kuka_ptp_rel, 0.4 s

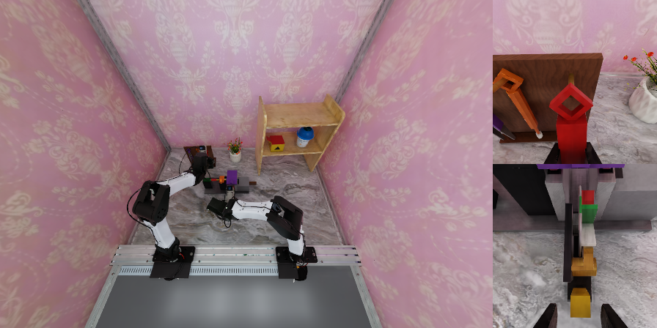R joints 67 109 72 -33 36 60, 246 33 76, 63 3 -78, 2 -100 -2, 37. L joints -18 105 65 13 -20 -10, 516 200 159, 90 6 -44, 7 -100 1, 19. Camera -111 -54 898, 62 0 -79, 0 -100 0

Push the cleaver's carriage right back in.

R: PTP_REL {A1 -0.18, A2 0.65, A3 0.27, A4 -0.13, A5 0.25, A6 0.15}
R: GRIP(37.8)
L: PTP_REL {A1 0.01, A2 -0.04, A3 -0.10, A4 0.04, A5 0.01, A6 0.00}
L: GRIP(6.1)
